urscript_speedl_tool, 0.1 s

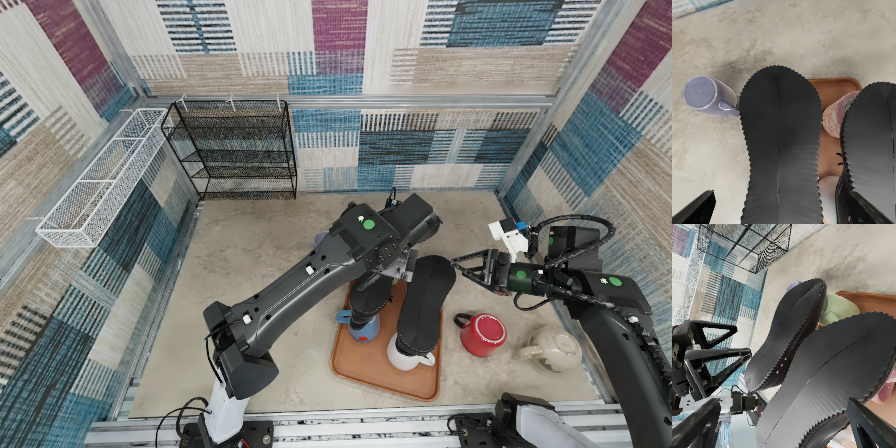R 256 534 315, -79 42 44, 55 81 22, 92. L 87 540 343, 12 87 47, 95 3 -30, 92. Camera 799, -1 77 63, 100 1 0

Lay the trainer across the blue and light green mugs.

halt
